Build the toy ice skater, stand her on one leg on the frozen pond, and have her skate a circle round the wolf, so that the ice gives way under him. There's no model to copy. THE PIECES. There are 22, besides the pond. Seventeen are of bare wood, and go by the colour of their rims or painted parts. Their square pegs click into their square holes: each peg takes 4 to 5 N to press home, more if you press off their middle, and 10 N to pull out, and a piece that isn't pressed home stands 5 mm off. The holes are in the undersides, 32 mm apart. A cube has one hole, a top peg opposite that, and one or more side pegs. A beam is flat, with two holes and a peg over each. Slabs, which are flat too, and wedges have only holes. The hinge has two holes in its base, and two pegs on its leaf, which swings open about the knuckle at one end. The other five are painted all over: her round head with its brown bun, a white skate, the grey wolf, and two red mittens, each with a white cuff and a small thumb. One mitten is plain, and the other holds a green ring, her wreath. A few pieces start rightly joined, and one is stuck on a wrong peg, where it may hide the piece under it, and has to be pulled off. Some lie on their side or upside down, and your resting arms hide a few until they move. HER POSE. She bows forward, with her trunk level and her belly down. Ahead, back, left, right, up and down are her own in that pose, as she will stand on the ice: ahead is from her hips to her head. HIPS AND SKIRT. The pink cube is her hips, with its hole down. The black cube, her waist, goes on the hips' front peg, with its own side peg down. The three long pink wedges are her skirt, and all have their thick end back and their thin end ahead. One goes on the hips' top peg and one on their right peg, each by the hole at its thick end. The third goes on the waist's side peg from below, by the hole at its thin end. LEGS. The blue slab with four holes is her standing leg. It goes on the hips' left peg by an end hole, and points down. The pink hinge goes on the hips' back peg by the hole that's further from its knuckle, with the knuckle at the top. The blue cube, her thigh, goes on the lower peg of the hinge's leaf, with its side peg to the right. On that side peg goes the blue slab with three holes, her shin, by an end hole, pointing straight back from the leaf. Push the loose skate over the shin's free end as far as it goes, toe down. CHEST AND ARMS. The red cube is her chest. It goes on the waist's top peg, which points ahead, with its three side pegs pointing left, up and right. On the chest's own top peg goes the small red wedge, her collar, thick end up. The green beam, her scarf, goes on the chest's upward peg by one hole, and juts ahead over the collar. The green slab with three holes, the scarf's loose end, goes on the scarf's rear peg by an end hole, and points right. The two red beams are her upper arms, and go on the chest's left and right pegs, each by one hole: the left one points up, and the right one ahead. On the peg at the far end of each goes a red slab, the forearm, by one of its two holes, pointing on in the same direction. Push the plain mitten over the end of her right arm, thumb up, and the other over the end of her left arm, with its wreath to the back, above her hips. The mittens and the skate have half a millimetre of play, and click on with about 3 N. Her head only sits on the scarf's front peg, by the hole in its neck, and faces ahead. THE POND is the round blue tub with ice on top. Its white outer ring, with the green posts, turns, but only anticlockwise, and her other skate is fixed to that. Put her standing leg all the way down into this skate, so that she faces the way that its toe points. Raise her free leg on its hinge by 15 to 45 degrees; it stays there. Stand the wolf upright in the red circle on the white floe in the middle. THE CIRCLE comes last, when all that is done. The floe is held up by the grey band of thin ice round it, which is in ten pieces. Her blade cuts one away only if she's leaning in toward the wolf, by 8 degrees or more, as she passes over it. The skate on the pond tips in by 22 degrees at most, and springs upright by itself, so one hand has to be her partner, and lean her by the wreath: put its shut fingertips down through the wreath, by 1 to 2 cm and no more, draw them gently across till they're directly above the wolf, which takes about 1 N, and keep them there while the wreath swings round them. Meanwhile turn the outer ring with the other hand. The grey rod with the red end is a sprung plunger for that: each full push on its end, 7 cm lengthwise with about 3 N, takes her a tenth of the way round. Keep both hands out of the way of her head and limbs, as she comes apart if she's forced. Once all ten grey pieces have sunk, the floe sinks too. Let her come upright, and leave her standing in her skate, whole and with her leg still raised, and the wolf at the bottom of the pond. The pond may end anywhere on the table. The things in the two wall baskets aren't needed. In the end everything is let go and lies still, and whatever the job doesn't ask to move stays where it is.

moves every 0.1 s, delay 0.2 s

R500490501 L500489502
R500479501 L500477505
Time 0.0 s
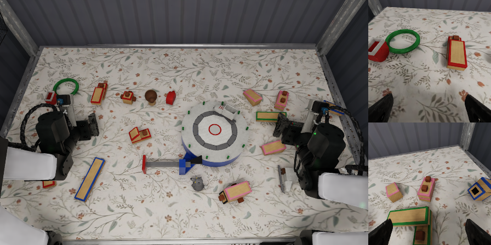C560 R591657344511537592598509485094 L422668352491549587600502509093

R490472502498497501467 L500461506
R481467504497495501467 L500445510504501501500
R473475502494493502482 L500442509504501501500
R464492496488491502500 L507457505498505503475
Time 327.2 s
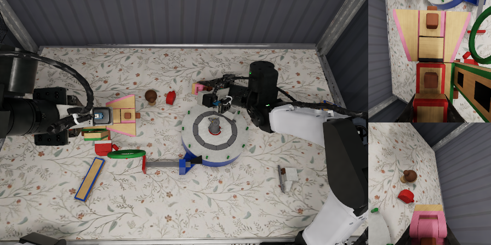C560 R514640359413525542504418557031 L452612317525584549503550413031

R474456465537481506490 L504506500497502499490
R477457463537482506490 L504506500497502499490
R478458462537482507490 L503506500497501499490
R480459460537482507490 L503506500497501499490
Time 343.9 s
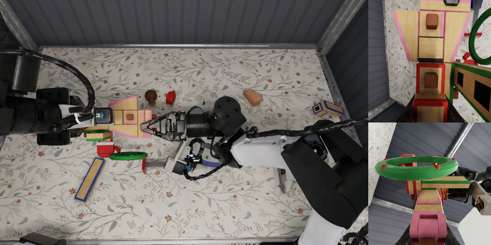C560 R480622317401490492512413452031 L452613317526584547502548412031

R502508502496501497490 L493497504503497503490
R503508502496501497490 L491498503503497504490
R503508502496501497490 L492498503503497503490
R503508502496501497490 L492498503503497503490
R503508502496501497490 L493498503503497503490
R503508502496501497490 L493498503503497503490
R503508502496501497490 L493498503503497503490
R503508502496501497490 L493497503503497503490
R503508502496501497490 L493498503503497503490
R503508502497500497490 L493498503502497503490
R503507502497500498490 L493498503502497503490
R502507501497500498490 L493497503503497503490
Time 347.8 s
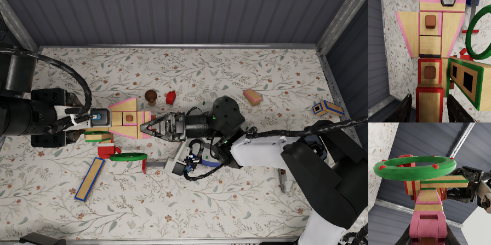C560 R480624317401492492511412454031 L451609315524585547502548412047

R512460500498500509490 L482493480490503502500
R516456502494500509490 L476499488490503501500
R515455502498501510490 L482507491489504501500
R512455500501500510490 L490513497488506499500
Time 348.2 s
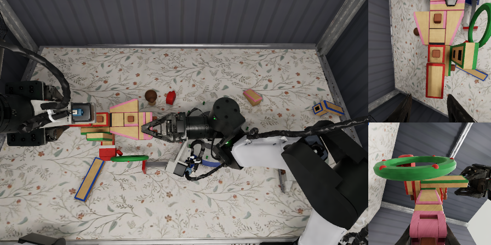C560 R482625317400493493509407465031 L444600313521584550504551414047

R509457497503500510490 L495515500489507498500
R508459497504500509490 L494513503490507497500
R509460497505500509490 L495511503491506497500
R508459498507500510490 L499510501492506497500
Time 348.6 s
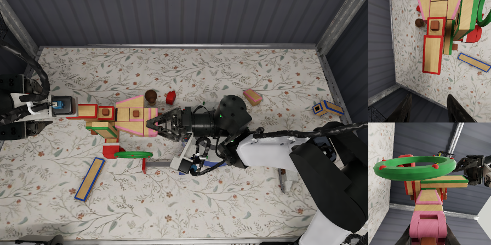C560 R484623318400493495508403477031 L438600315520585549504549413047

R508460498508500510490 L501511499492506497500
R507460498509500510490 L502512499492506496500
R507460497510500510490 L501511500492505496500
R507460497510500510490 L501511501492505496500
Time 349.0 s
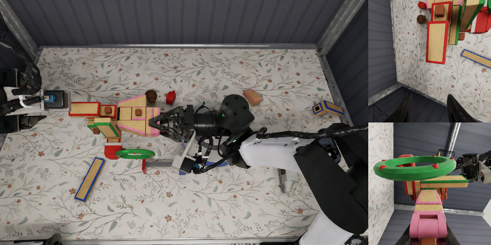C560 R485623318400493496508402484031 L435600318520585549502550413047

R506460497510500510490 L502510501492505496500
R506460497511500510490 L504510499492504496500
R505461497513500510490 L506511496492504496500
R505460496514501510490 L507512495492504495500
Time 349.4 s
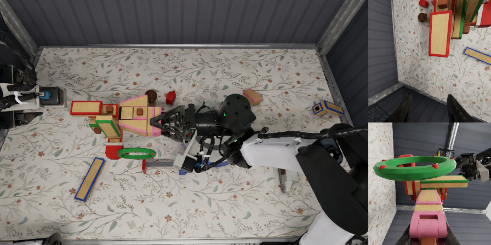C560 R486623319400493496507401487031 L433600320520585549501550413047

R504460496514501511490 L507512494491504495500
R504460496514501511490 L507512494491504495500
R504461497514501511490 L507512494491504496500
R504460497515501511490 L507512494491504496500
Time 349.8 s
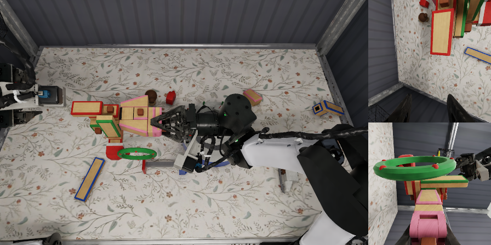C560 R486623318400493496507401488031 L433600320520585549501550413047

R504460497515501511490 L507512494491503496500
R504460497515501511490 L507512494491503496500
R504460497515501511490 L507512494491503495500
R504460497515501511490 L507512494491503496500
R504460497515501511490 L507512494491503496500
R503462498515501511490 L507512494491503496500
R502468499513501510490 L507512494491503495500
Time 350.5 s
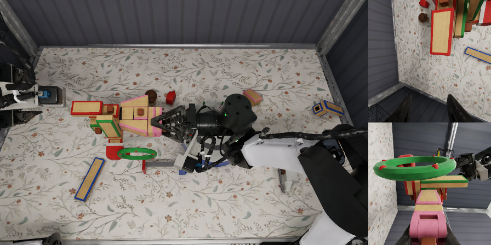C560 R486621318400492496508401487031 L433600320520585549501550414047

R501476500511501508490 L507512494491503495500
R501480501509501506490 L506511494492503496500
R501481501508501506490 L506509493493503497500
R501481501508501506490 L505509493493503497500
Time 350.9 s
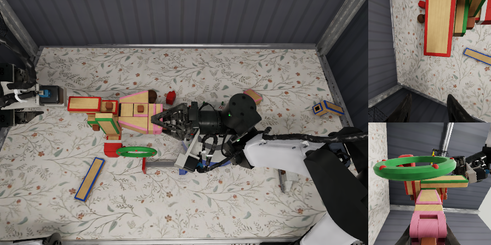C560 R487617317401489495511402483031 L433601320522585548501549413047

R500482501508501506490 L505509493493502497500
R500482501508501506490 L505509493493502497500
R501482501508501506490 L505509493493502497500
R501482501508501506490 L505509493493502497500
R501482501508501506490 L505509493493502497500
R501482501508501506490 L505509493493502497500
R500482501508501506490 L505509493493502497500
R500483501507501505490 L505509493493502497500
R500486502506501504490 L505507495494502497500
R500488502505501503490 L504505496496502498500
